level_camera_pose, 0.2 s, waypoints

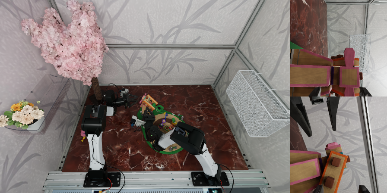R 12 733 497, -14 -15 98, 23 -97 -11, 42. L -61 744 599, 97 3 24, 3 -100 2, 43. Camera 882, 0 77 64, 100 0 0
R503683374486485598523403489042 L485686400597503524503400502043

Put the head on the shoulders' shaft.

R505681372489487598521403489041 L484682396598502518502400500044
